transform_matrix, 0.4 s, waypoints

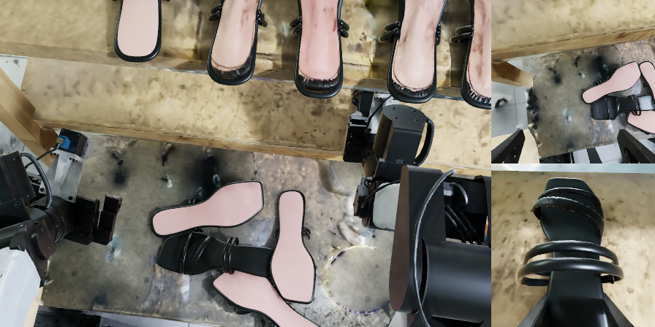R 444 -199 258, 80 -1 -60, 0 -100 1, 49. L 262 234 299, 56 -11 -82, -20 -98 -1, 94. Camera 55 -22 1069, 34 3 -94, 9 -100 0
right matrix: 0.600 -0.004 0.800 0.444 0.008 -1.000 -0.011 -0.199 0.800 0.013 -0.600 0.258; gripper: 0.049
left matrix: 0.805 -0.200 0.558 0.262 -0.167 -0.980 -0.109 0.234 0.569 -0.006 -0.822 0.299; gripper: 0.094

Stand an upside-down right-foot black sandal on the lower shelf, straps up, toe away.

right gripper: 0.015
left matrix: 0.804 -0.200 0.561 0.263 -0.168 -0.980 -0.108 0.235 0.571 -0.007 -0.821 0.299; gripper: 0.095
